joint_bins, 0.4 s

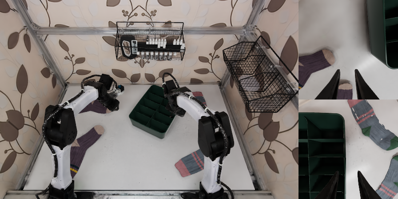R joints 20 111 90 -54 19 47, 421 -209 123, 35 -21 -91, -50 -87 1, 42. L joints -16 122 104 -54 7 20, 463 152 104, 26 -20 -95, -61 -79 0, 35. Camera -139 -60 892, 64 1 -77, 1 -100 -1

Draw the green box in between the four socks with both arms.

128 128 128 128 128 128 115 107 150 165 118 118 100 98
